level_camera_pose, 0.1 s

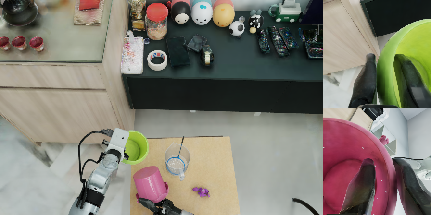R -80 1019 181, -89 -15 43, -21 -69 -69, 19. L -167 949 375, 5 61 79, 93 26 -27, 18. Camera 1295, -2 89 46, 100 2 0
R480755295411485543479431431019 L458737344505561579593526473018

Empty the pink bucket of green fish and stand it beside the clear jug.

R481755294411483543479432430000 L458734345506558581593527475000
